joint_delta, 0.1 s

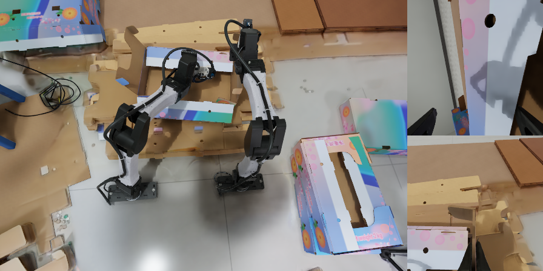R joints -1 96 87 -23 7 3, 503 -257 288, 85 -12 -52, -13 -99 2, 3. L joints -34 115 86 2 -20 80, 514 -51 202, 89 -19 -42, -41 9 -91, 91. Camera -151 -29 1017, 36 -6 -93, -8 -100 3

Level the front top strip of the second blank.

R501500498497496509497 L501470490497500500501
